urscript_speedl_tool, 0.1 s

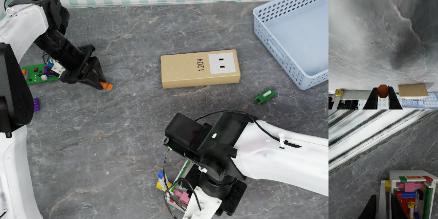R 29 644 125, -13 97 -22, -85 0 53, 22. L -229 666 445, 47 87 -16, 32 0 95, 15. Camera 713, -8 88 47, 100 9 0

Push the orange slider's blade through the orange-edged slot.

speedl(in_tool([0.001, -0.004, -0.044, 0.00, 0.06, 0.09]), a=5) # right
rq_move(191) # right
speedl(in_tool([-0.007, -0.001, -0.009, 0.02, -0.01, -0.01]), a=5) # left
rq_move(230) # left
